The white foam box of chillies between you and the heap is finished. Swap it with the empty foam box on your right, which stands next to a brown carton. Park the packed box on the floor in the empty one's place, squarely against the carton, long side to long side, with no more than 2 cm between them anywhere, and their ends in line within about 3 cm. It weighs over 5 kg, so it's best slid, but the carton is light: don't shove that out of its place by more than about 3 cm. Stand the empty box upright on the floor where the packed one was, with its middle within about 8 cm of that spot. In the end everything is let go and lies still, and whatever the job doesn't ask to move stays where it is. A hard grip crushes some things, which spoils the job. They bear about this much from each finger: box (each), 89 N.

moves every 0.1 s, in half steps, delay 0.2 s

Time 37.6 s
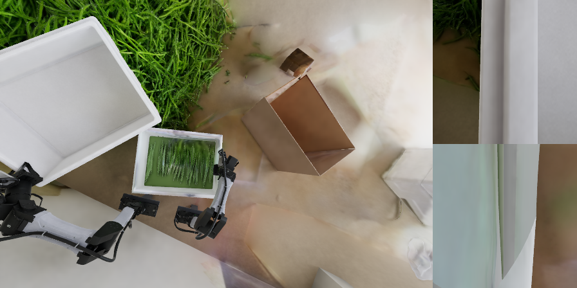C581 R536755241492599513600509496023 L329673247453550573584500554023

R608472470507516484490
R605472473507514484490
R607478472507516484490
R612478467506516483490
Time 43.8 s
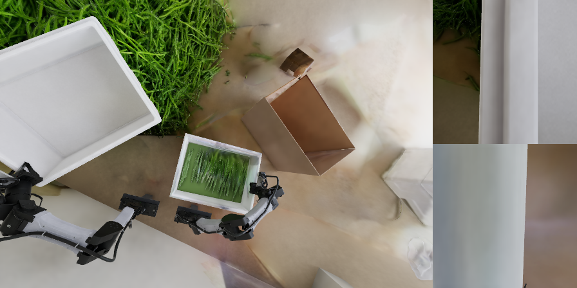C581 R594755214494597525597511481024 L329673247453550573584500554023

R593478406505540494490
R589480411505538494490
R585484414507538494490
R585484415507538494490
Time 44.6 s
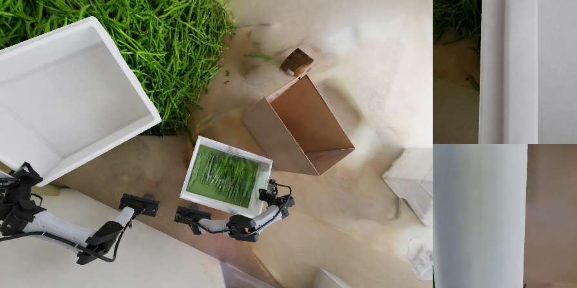C581 R610755204497596527596510475023 L329673247453550573584500554023

R563482419504536495490
R554480424504536495490
R550480424502536496490
R549482426502536496490
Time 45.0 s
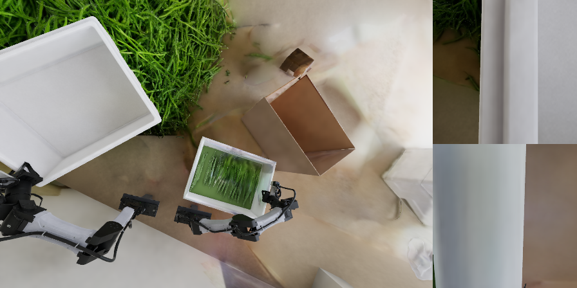C581 R615755202498596528596510473023 L329673247453550573584500554023

R553478423502536496490
R550478424502536496490
R547480425502536496490
R542482427502536496490
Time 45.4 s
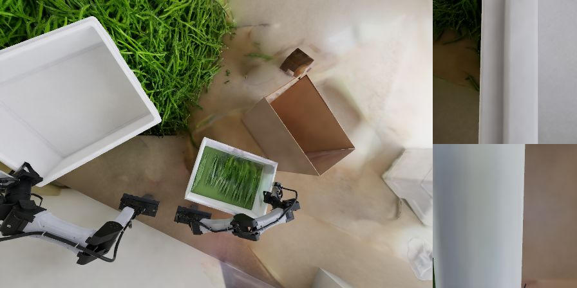C581 R617755201498596528596510473023 L329673247453550573584500554023

R537484429502536496490
R536482431502536496490
R534482430502536496490
R500500500500500500490
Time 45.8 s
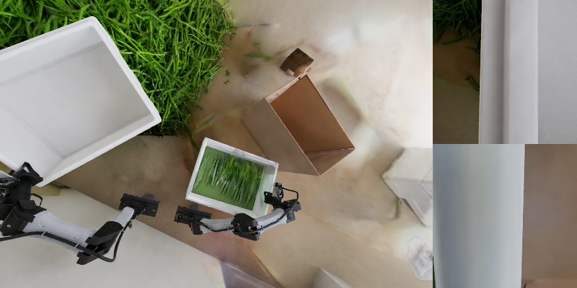C581 R618755200498596528596510473023 L329673247453550573584500554023

hold
R502500495
R502500495
R502498495
R502498495
R502500495
R502500495
R502498495
R502498495
R502500495
R502500495
R502498495 L501500498500504500490
R502498495 L502502495498506499490
R502498495 L506504487496518498490
R502498495 L509504484494528499490
R502500495 L512502483495542502490
R502498495 L513506486495552502490
R502500495 L517512486496558500490
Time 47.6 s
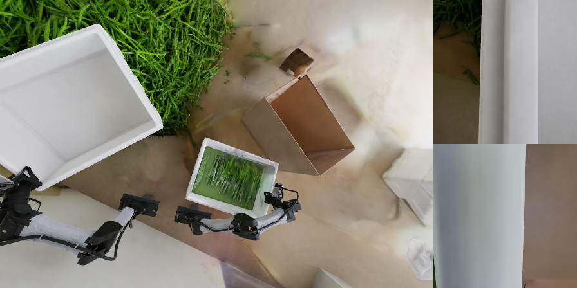C581 R618755200498596528596510473023 L329673243458553574587500550023

R502500495 L518512489497564503490
R502500495 L518516490498562505490
R502500495 L516520494498560505490
R502500495 L512542499491552505490
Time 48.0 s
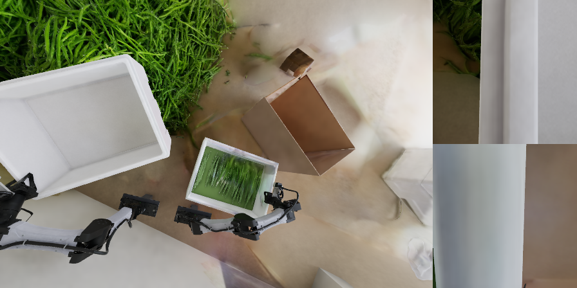C581 R618755200498596528596510473023 L332675237478560577595497530023

R502500495 L506560501483542503490
R502500495 L504588502473530501490
R502500495 L504608500464520497490
R502500495 L508630497460512491490
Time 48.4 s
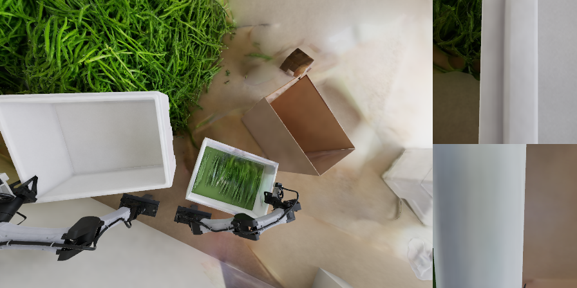C581 R618755200498596528596510473023 L333680234492566574600502509023

R502498495 L511646496458510485490
R502498495 L514638489463506485490
R502500495 L518624489469506486490
R502498495 L522598490475506487490
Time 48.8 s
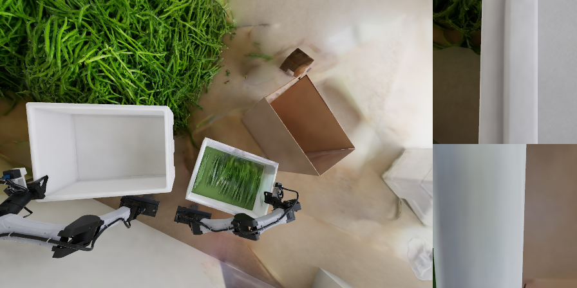C581 R618755200498596528596510473023 L331695234493579561600505505023

R502500495 L526576492482508487490
R502500495 L525552498491508487490
R502498495 L526538501494508489490
R502500495 L527532503497508488490
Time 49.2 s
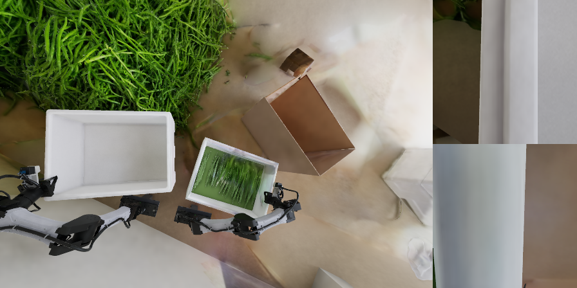C581 R618755200498596528596510473023 L330706232494585552600505505023

R502500495 L527532503497508488490
R502498495 L527530503497508488490
R502500495 L527530503497508488490
R502500495 L523522504498508490490
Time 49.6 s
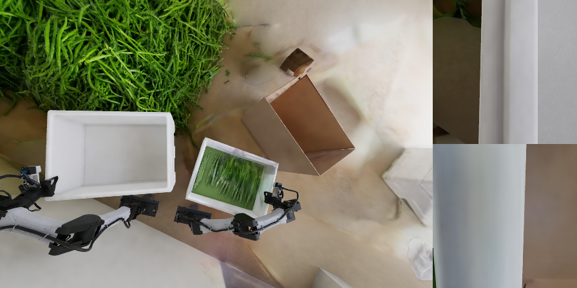C581 R618755200498596528596510473023 L331707232494586551600504505023

R502500495 L514514504499506493490
R502500495 L508510501500504496490
R502498495 L506508501
R502498495 L504508502
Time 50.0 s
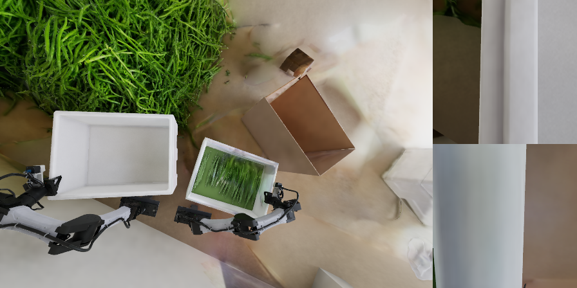C581 R618755200498596528596510473023 L333709232497586550600502502023

R502498495 L504504502
R502500495 L501504503
R502500495 L502504501
R502498495 L499504502
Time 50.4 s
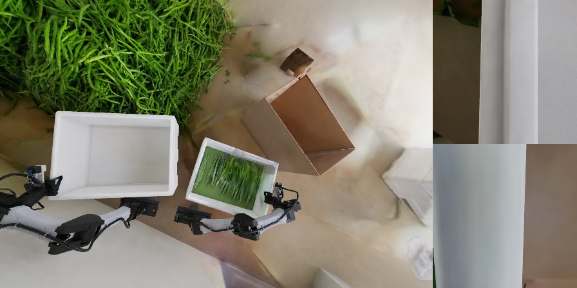C581 R618755200498596528596510473023 L333710232498586550600502501023

R502498495 L500504500
R502500495
R502500495
R502500495 L500506500
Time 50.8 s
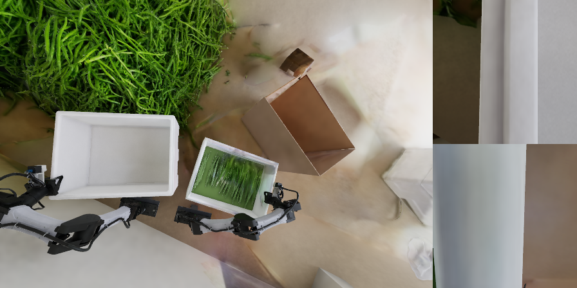C581 R618755200498596528596510473023 L333710232499586551600501501023

R502500495 L501512498
R502498495 L499526497498500499490
R502498495 L497534497
R502500495 L493548497498500505490
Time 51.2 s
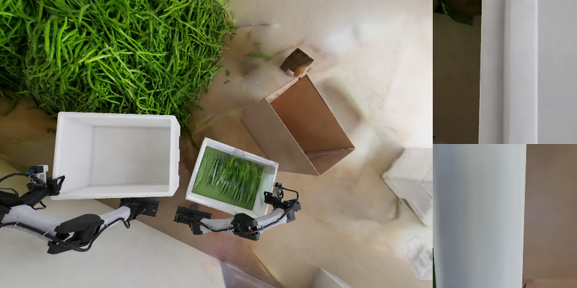C581 R618755200498596528596510473023 L334712232501587550600498501023

R502500495 L494558493496500505490
R502498495 L497568492496500505490
R502500495 L496572494496500505490
R502498495 L495582496496498505490
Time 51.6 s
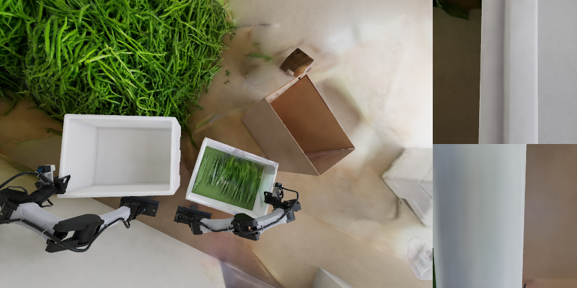C581 R618755200498596528596510473023 L334722232502587550600497501023

R502498495 L495590498
R502500495 L496594498
R502498495 L499592497496498500490
R502498495 L499576497
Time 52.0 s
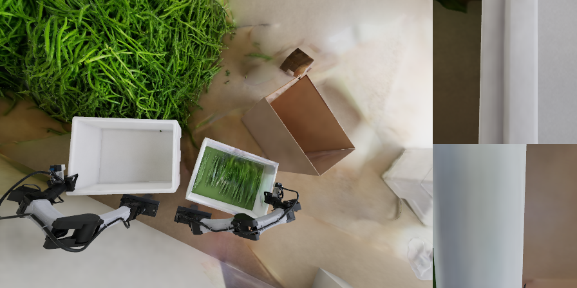C581 R618755200498596528596510473023 L334736232500587550600499501023

R502498495 L497562497
R502500495 L495544496
R502500495 L495534498
R502498495 L493522497
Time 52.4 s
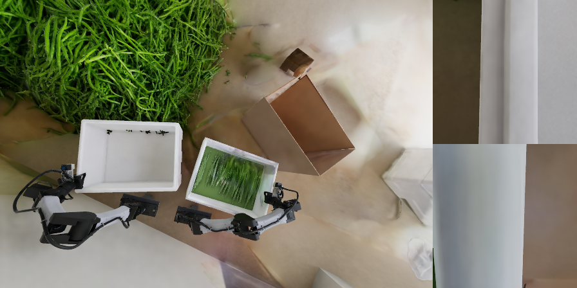C581 R618755200498596528596510473023 L335749232501587549600499500023

R502500495 L493516497
R502500495 L493510497
R502500495 L493506497
R502498495 L491504496
